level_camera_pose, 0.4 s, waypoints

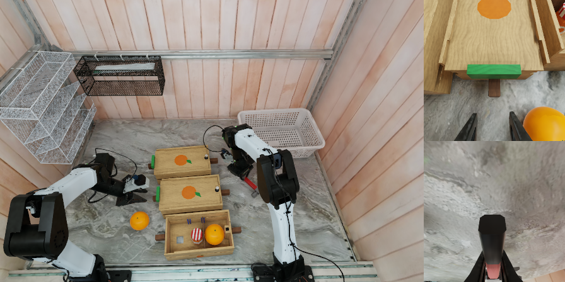R 136 833 487, 21 97 -14, 73 -6 68, 17. L -260 802 385, 71 71 6, 9 -1 -100, 34. Camera 882, 0 77 63, 100 0 0
R534708372521597486573494568017 L435700346571571506509499400034

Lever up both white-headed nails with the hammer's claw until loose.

R536709370521595477574500567000
